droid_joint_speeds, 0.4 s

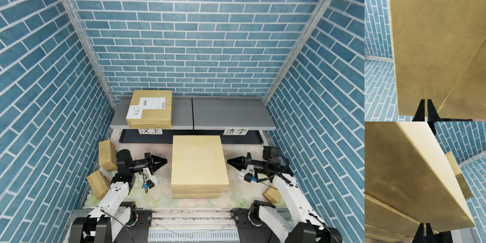R joints -10 55 33 -35 -79 -115, 204 -171 214, 27 95 -17, 55 -1 84, 3. L joints 1 56 16 30 78 91, 207 140 210, 21 -98 -4, -17 0 -98, 3. Camera -103 70 881, 64 -2 -77, -1 -100 2

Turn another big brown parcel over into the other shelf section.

[0.00, 0.00, 0.00, -0.01, 0.01, -0.01, 0.97, 0.00, 0.00, 0.01, 0.01, -0.01, 0.00, 0.96]
